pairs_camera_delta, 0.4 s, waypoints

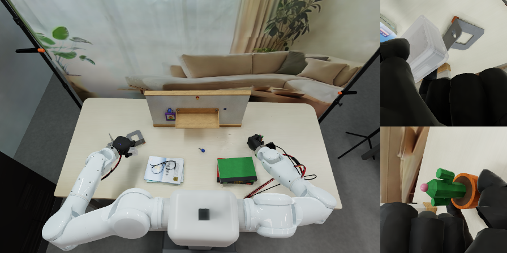R 415 74 1387, 55 -8 83, 68 62 -39, 38, tips -12 -128 196, -10 -175 193, -20 -127 109, -5 -129 101, 11 -124 92. L -325 134 1266, 41 47 78, -6 -84 54, 26, tips -24 120 190, -26 154 184, -34 122 110, -15 126 104, -3 128 97. Camera 1277, -2 -52 -85

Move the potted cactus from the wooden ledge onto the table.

R: position x=+0 y=+0 z=+0 rotation rx=+0.0 ry=+0.0 rz=-0.1 grip=-8 thumb thumb_x=+0 thumb_y=+0 thumb_z=+0 index index_x=+0 index_y=+0 index_z=+0 | L: position x=-24 y=+40 z=+23 rotation rx=+1.8 ry=-2.6 rz=+6.0 grip=-16 thumb thumb_x=+0 thumb_y=+0 thumb_z=+0 index index_x=+0 index_y=+0 index_z=+0
